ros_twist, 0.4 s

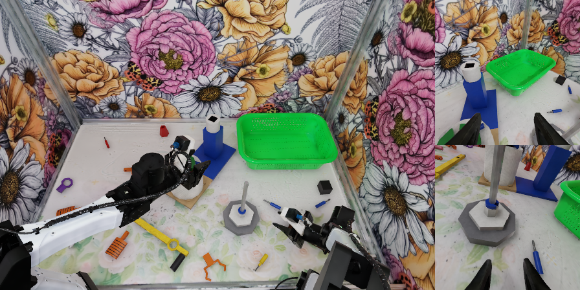R 220 -257 75, 57 73 -36, 82 -52 24, 36. L 330 -7 260, 72 -67 -20, -68 -74 2, 59. Camera -145 -50 876, 65 -1 -76, -2 -100 0

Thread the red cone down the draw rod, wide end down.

right_twist: {linear: {x: 0.000, y: 0.000, z: 0.000}, angular: {x: 0.00, y: 0.00, z: 0.00}}
right_gripper: {position: 0.037}
left_twist: {linear: {x: 0.096, y: 0.065, z: -0.009}, angular: {x: 0.00, y: 0.00, z: 0.16}}
left_gripper: {position: 0.061}
